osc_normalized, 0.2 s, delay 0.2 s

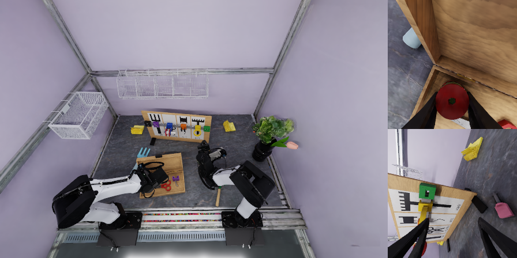R 366 -139 123, 97 -8 -23, -24 -29 -92, 84. L 195 196 21, 44 25 -87, 49 -87 0, 47. Camera -120 -66 886, 63 0 -77, -1 -100 -1

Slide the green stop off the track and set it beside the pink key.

[0.052, 0.004, 0.041, 0.083, -0.072, -0.017, -0.81, 0.000, 0.000, 0.000, 0.000, 0.000, 0.000, 0.13]
